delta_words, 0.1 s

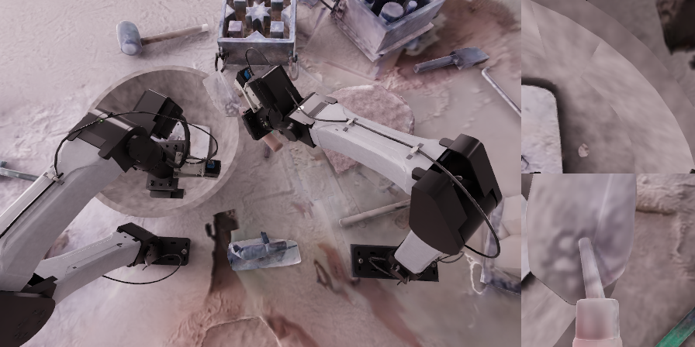R -38 613 318, -48 79 39, 77 16 62, 24. L -192 593 161, 14 99 0, -6 1 -100, 78. Camera 762, -2 96 27, 100 2 0

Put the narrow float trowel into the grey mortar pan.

R left 26 down 1 away 2 cw 2 tipleft 1 close 24 L right 25 up 1 near 35 tipnear 1 ccw 5 open 2
